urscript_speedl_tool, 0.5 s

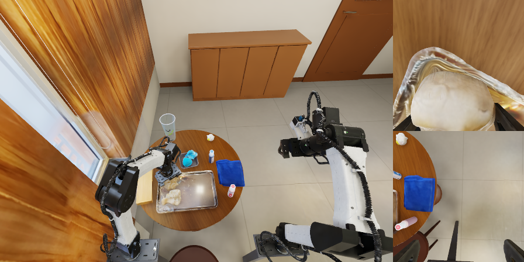R 365 560 384, -4 89 46, 100 1 6, 94. L -164 841 398, 0 100 1, 81 -1 58, 73. Camera 871, -2 75 66, 100 3 0

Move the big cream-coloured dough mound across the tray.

speedl(in_tool([0.000, 0.000, 0.000, 0.00, 0.00, 0.00]), a=5) # right
rq_move(0) # right
speedl(in_tool([-0.055, -0.024, -0.115, 0.02, 0.00, 0.25]), a=5) # left
rq_move(64) # left
